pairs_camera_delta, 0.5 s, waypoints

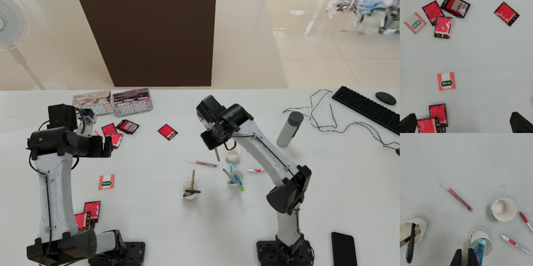R 50 29 868, -12 27 95, 85 -47 24, 8. L -344 51 778, 1 13 99, 100 0 -1, 95. Camera 976, 0 -57 -82

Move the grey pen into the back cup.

R: position x=+34 y=-25 z=+98 rotation rx=+10.1 ry=+4.3 rz=-9.9 grip=-6 | L: grip=+1
